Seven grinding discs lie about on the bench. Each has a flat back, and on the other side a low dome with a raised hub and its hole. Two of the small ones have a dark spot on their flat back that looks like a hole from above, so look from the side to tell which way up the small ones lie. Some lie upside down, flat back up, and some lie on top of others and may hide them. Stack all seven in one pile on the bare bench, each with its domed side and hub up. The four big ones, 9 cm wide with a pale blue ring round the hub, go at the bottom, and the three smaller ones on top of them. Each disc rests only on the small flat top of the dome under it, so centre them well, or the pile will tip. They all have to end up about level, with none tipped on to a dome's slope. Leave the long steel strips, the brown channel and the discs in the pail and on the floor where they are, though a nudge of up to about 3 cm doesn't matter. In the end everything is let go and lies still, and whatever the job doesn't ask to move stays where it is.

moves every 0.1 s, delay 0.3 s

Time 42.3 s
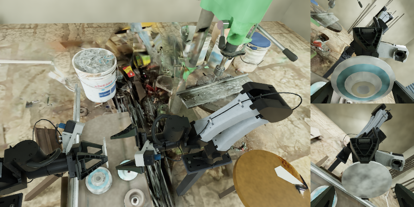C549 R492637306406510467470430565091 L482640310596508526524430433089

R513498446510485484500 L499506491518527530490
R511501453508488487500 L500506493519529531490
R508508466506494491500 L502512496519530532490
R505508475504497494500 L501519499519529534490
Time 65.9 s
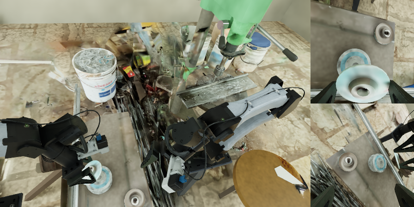C549 R522648298445576465417453529092 L471662304542591493532478408079

R512518492504499493500 L502512508512516520490
R508512496503500496500 L502510508509511513490
R506512499503501496500 L502509507507507508490
R504511501503501497500 L503503506505504504490
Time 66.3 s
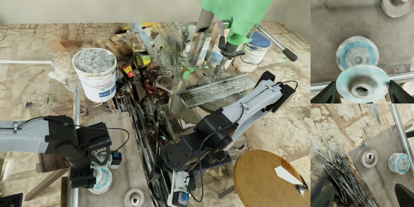C549 R528654294459586469409464520092 L469669304508600495515494401079

R504511501502500497500 L504498504504502501490
R505511501502500497500 L506494503503501499490
R505511500502500497500 L506494502
R504511501503500497500 L505494502
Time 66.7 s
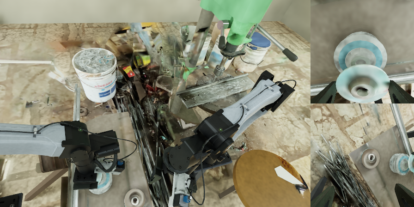C549 R528654293459586469409464520092 L469673305500600499509499400079

R503509501502500497500 L505494502
R502506502 L504495501
R502503501 L503497501
hold
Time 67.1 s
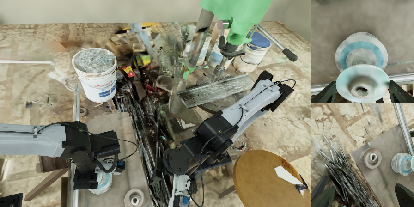C549 R529656293461587471408465520092 L470672305501600500508500400079

hold
hold
hold
hold
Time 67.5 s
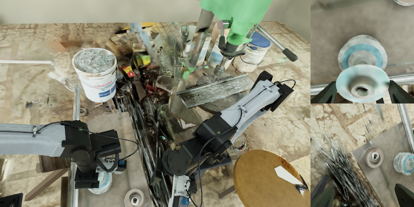C549 R529657293461588471408466520092 L471672306502600501508501400079

L506502501
L513504501499500501490
L514508501
L513510500
L508511500
L506511500
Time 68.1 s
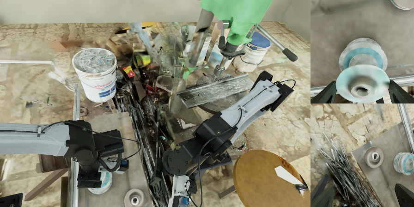C549 R529657293461588471408466520092 L474673306501600500507500400079

L505510500
L503510500
L501508499
L498507499
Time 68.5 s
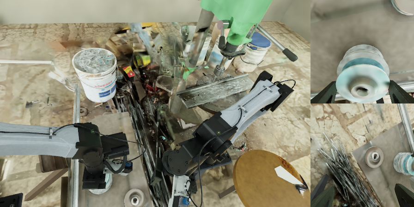C549 R529657293461588471408466520092 L475676306500600500507500400079

L497507498
L497507498
L497507498
L497507498
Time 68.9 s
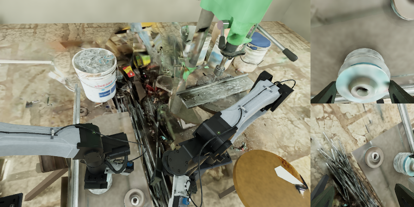C549 R529657293461588471408466520092 L476676306501600501507500400079

L495506498
L495506498
L497504498
L499502499
hold
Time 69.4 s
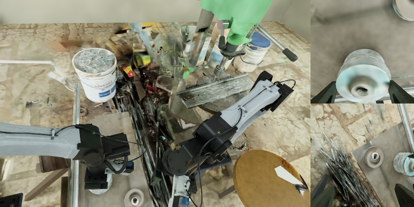C549 R529657293461588471408466520092 L476677306501600500508500400079

hold
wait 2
L499501500500500500514
L499501500500500500514
L499500500500500500510
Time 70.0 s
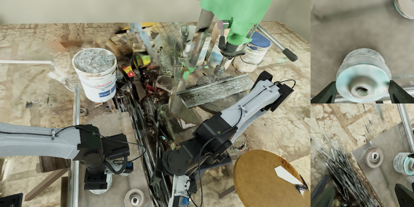C549 R529657293461588471408466520092 L476677306500600500508500400079

hold
L501494500
L501490500
L501482501
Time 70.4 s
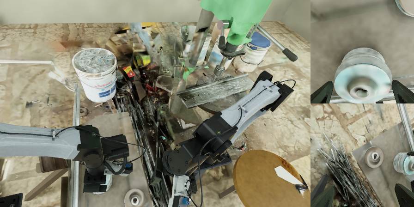C549 R529657293461588471408466520092 L475678306500600500508500400092

L503474501
L505460507501499497500
L506449512502497495500
R494504500500505498500 L498438525502491494500
R489508499500510495500 L490430537503485493500
R482513498500520490500 L479438556504477492500
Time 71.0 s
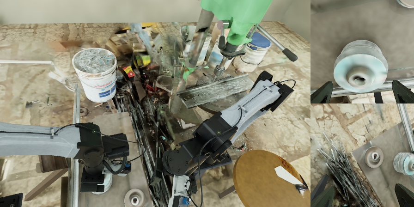C549 R529657293461588471408466520092 L473673305494600498508498400092

R475512497499529488500 L471451567505473491500
R469508495498538487496 L461468571504471494500
R467507496497545486500 L457478571503471496500
R468510497497549484500 L460483566503474496500
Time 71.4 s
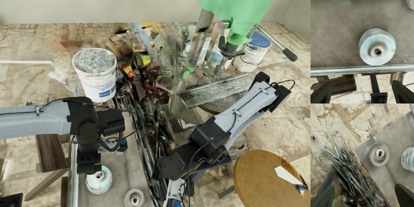C549 R528663293469593479408476531092 L465658320496600498529499404092

R469511497498551484500 L464487562503478497500
R471512496498549485500 L470497551502484499500
R472513496498546487500 L475504543501488500500
R475513496497540489500 L482506531501493499500
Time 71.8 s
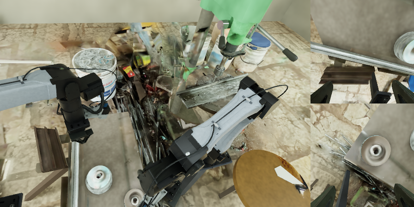C549 R520668293482598494427491568089 L450655342498600498557500418092

R478514495497534491500 L488503525502497499500
R481512494497525493500 L494498518503500498500
R484512494497519495500 L498495512503501498500
R487507494497512498500 L500493510503501498500
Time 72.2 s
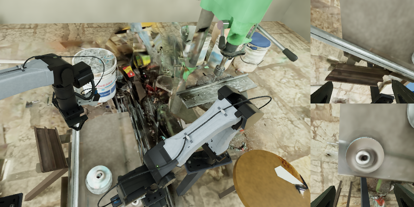C549 R514674293495600501460497591089 L442659351497600496567499426092

R490502495497507499500 L500493509503501498500
R491499495498504500500 L499493509503501498500
R491498496498503501500 L499493509503501498500
R491499497 L500493508503501498500
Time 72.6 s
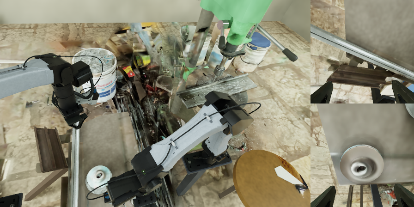C549 R512678292500600501473499596089 L442660352497600496567499426092

R492500497 L501494506
R493500497 L501496503
R496500498 L500497501
R497500499
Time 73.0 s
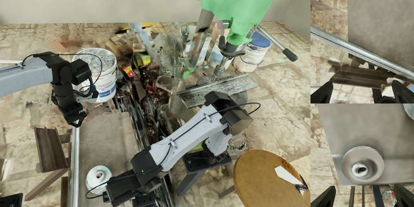C549 R511677292500600500474500597089 L442659354498600498566499425092

hold
hold
hold
hold
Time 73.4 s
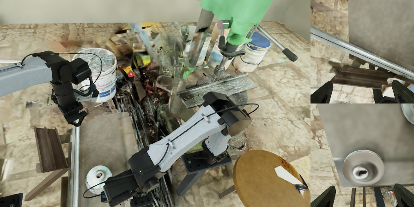C549 R510677291500600500475500597089 L442659354499600498566500425092

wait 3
R497504498
R494507496
R494511496
R495513497
R498512498
R500511500
R503509501
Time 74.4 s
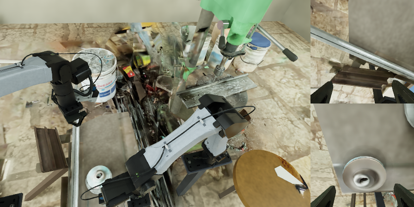C549 R508680290499600499475500597089 L442659354499600498566500425092

R505508502
R507508503
R507507503
R508507504
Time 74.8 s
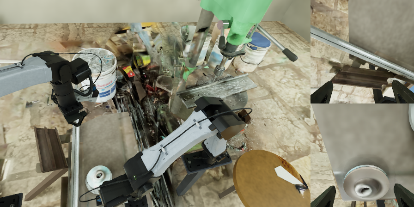C549 R506682289498600498475501597089 L442659354499600498566500425092

R508507504
R508507504
R507506503
R505503502
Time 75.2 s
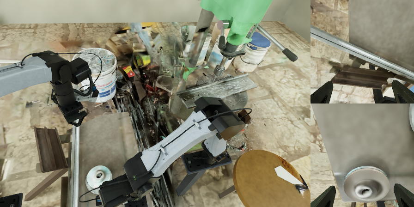C549 R506682289498600499475501597089 L442658354499600498566500425092

R503502501
R502501500
hold
hold
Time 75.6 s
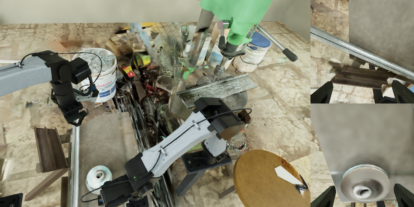C549 R508684290500600500475500597089 L442658354499600498566500425092

hold
R500500500500500500473
R500500500500500500473
R500500500500500500488
R500500499500500500489
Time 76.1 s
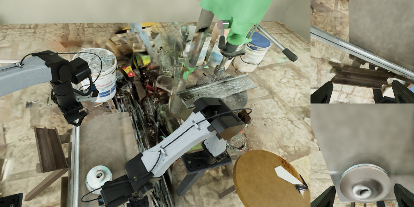C549 R508684290500600500475500597074 L442658354499600498566500425092

R500494500500500500489
R500488500500500500489
R498476501
R493463500500502501490
R479446501498505504490
R468435504497509507490
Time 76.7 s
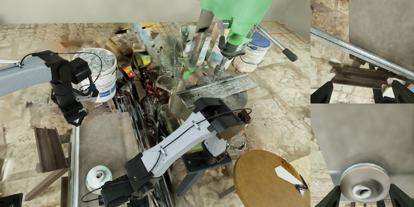C549 R510683291503600501475499597073 L442658354499600498566500425092

R452442515496513508490
R441454523497515507490
R440476528498515505490
R446496527499513502490
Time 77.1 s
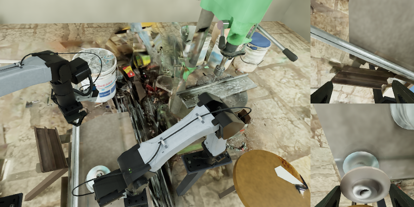C549 R504668293503600501482500598073 L442658354499600498566500425092

R459505523500509500490
R464506518499506501490
R473503513499504502490
R479501510
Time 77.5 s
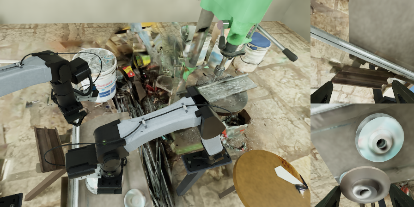C549 R485666301501600499498501600073 L442658354499600498566500425092

R487497506
R491494504
R493492503
R493492502
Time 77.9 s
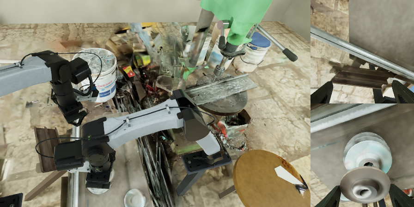C549 R480669305502600500503500600073 L442658354499600498566500425092

R493492502
R493492502
R495494503
R498497502
R499498501
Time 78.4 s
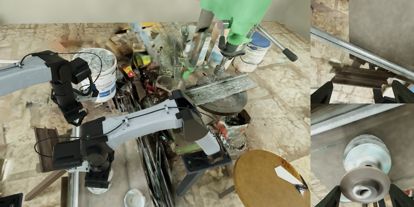C549 R478668305500600499502501600073 L442658354499600498566500425092

hold
hold
hold
hold
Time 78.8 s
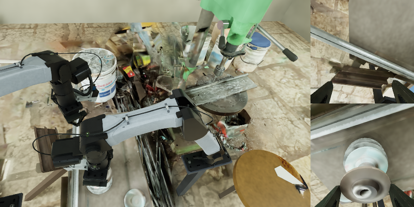C549 R477667305499600499502501600073 L442658354499600498566500425092

R495503500
R489504500500500499490
R487507501
R488510502
R493510502
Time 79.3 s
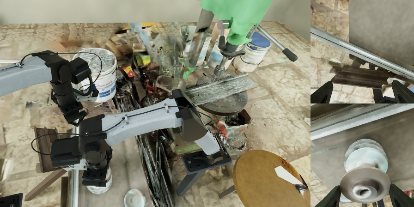C549 R476668305499600499502501600073 L442658354499600498566500425092

R495510501
R497508500
R497508500
R498507500
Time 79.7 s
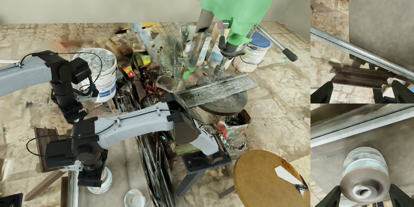C549 R473671305501600500502500600073 L442658354499600498566500425092

R500506500
R501506501
R502506501
R502506501
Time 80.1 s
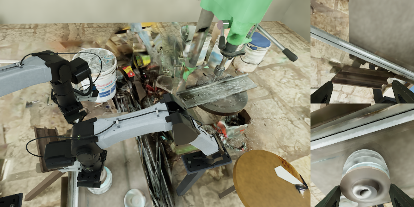C549 R472672305500600499502501600073 L442658354499600498566500425092

R502506501
R503505501
R502503501
hold
hold
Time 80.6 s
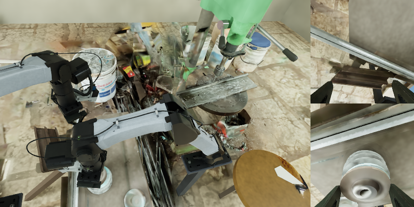C549 R473673305500600499502501600073 L442658354499600498566500425092

hold
hold
R500500499499500500520
R500500500499500500520
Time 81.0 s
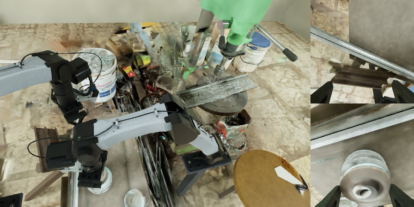C549 R473673306501600499502501600073 L442658354499600498566500425092

R500500500500500500513
hold
R500495499
R500491500
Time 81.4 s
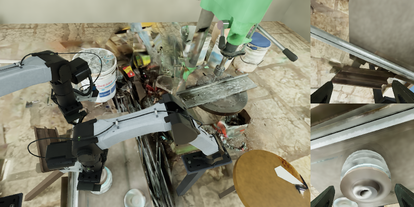C549 R473673306501600499502501600091 L442658354499600498566500425092

R499483499
R498474499
R501465496499497503500
R507462493500494503500
R527468485500484503500
R539468477499475506500
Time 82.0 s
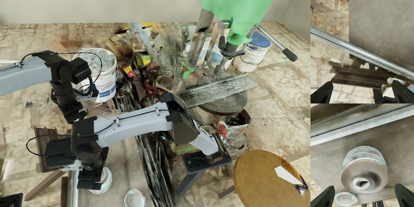C549 R474669306502600499501501600091 L442658354499600498566500425092

R554482470499463506500
R558498468499456506500
R556516473501456503500
R552525478502458502500
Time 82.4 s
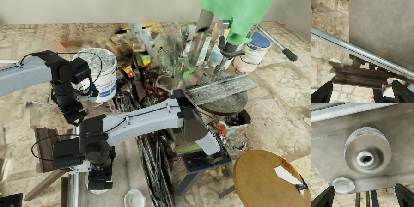C549 R486665302503600499482501598091 L442658354499600498566500425092

R540526483501465502500
R531523487501472502500
R519515490501481503500
R514509492500488503500
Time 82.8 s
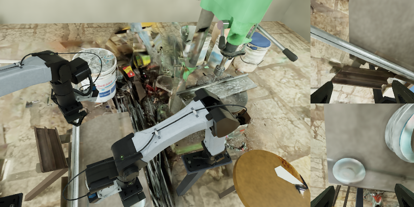C549 R504675295502600500443501582091 L442658354499600498566500425092

R507500494500493503500
R502493496500496503500
R499490495500497504500
R499490495500498504500
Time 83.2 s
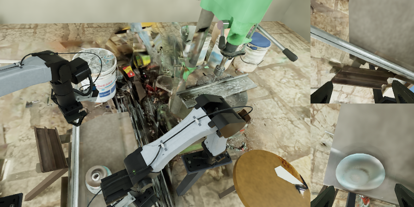C549 R510683293503600500432502573091 L442658354499600498566500425092

R499490495500498504500
R499490495499498504500
R499492496499498503500
R499496499
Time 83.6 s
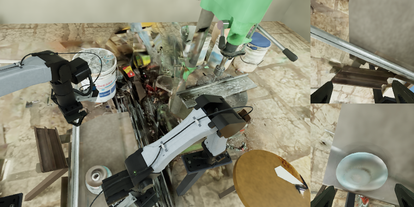C549 R510682293503600501431501572091 L442658354499600498566500425092

hold
hold
hold
R498504497
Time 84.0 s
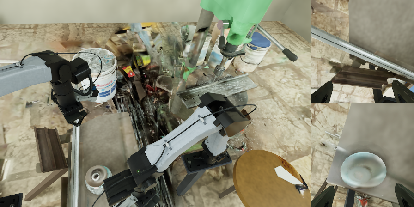C549 R509680292500600500430500571091 L442658354499600498566500425092

R496507493
R496511493
R496515493
R498517496
